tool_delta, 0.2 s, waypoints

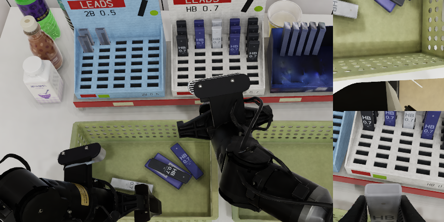R 17 665 349, -12 61 78, 99 1 15, 19. L -134 710 181, 42 90 13, 91 -42 -1, 98. Camera 879, -9 89 45, 99 10 0

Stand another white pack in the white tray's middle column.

R513510529484510509488 L518489500511512503501
